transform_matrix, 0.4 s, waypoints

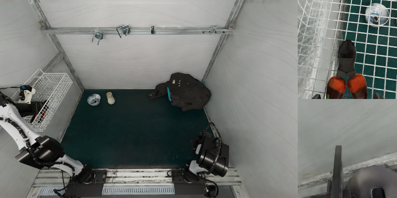R 165 -529 38, 13 -88 -46, -90 9 -42, 10. L 275 530 342, 63 6 -77, 12 -99 2, 58. Camera -129 -54 883, 65 -1 -76, -1 -100 0
right matrix: -0.413 -0.902 0.126 0.165 -0.465 0.090 -0.881 -0.529 0.783 -0.423 -0.456 0.038; gripper: 0.010
left matrix: 0.768 0.118 0.630 0.275 0.102 -0.993 0.061 0.530 0.633 0.018 -0.774 0.342; gripper: 0.058

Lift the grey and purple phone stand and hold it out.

right matrix: -0.412 -0.903 0.125 0.164 -0.465 0.090 -0.881 -0.526 0.784 -0.421 -0.456 0.050; gripper: 0.000
left matrix: 0.650 0.112 0.751 0.271 0.095 -0.993 0.066 0.530 0.754 0.028 -0.657 0.380
